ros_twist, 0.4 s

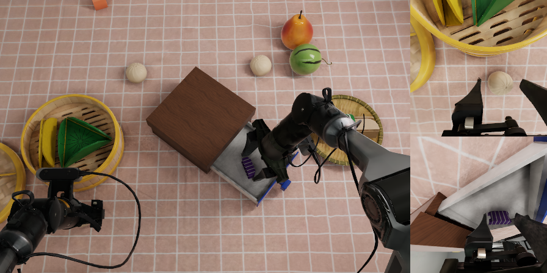R 309 -99 41, -15 45 -88, -96 -29 2, 58. L 223 287 35, 22 -1 -98, -6 -100 -1, 80. Camera 16 7 941, 38 0 -93, -5 -100 -2

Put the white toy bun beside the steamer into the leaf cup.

right_twist: {linear: {x: -0.003, y: 0.003, z: -0.008}, angular: {x: 0.00, y: 0.00, z: 0.00}}
right_gripper: {position: 0.058}
left_twist: {linear: {x: 0.002, y: -0.001, z: -0.010}, angular: {x: 0.00, y: 0.00, z: 0.00}}
left_gripper: {position: 0.080}
